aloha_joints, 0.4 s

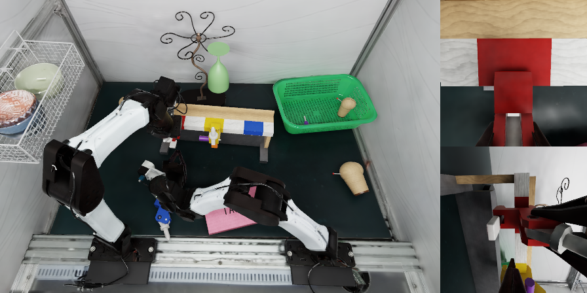R joints 75 135 81 42 74 -76, 288 152 128, 100 2 -6, 6 -2 100, 0. L joints -24 95 81 -56 -6 -18, 352 178 164, 34 -3 -94, -7 -100 1, 32. Camera -153 -1 861, 54 1 -84, 2 -100 0
[-0.410, 1.659, 1.409, -0.985, -0.110, -0.311, 0.34, 1.312, 2.360, 1.414, 0.737, 1.289, -1.334, 0.00]

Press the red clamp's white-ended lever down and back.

[-0.400, 1.693, 1.439, -0.978, -0.099, -0.299, 0.00, 1.290, 2.436, 1.544, 0.666, 1.270, -1.343, 0.00]
